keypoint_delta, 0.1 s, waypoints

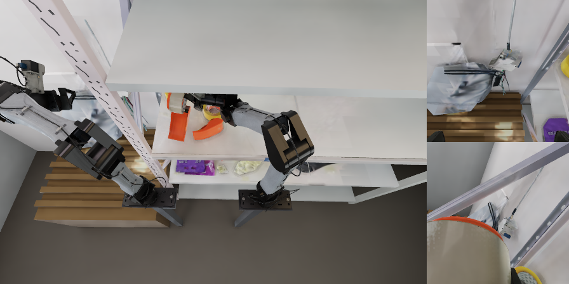R -113 599 517, -95 10 28, 22 -40 89, 15. L -510 547 461, 2 57 82, 100 -2 -1, 92. Camera 851, 1 89 46, 100 -1 0

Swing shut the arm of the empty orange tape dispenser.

R501502500502494512496506486 L500500500
